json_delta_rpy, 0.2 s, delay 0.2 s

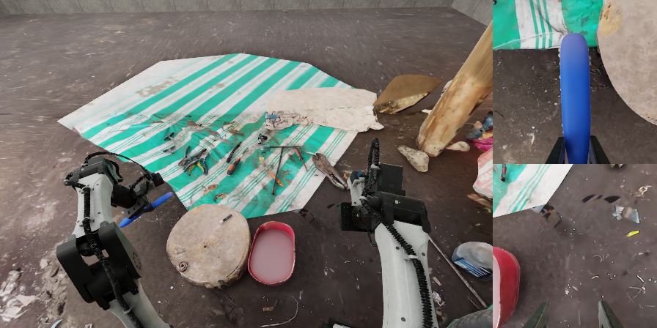R 264 -282 234, 45 -6 -89, -14 -99 -1, 40. L 407 318 156, 27 -30 -91, -84 -53 -7, 20. Camera -41 4 813, 68 -3 -73, -7 -100 -3

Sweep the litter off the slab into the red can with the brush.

{"right": {"grip": 0.42}, "left": {"position": {"x": -0.3, "y": -49.6, "z": -4.4}, "rotation": {"roll": 1.0, "pitch": 1.2, "yaw": -1.2}, "grip": 0.00}}
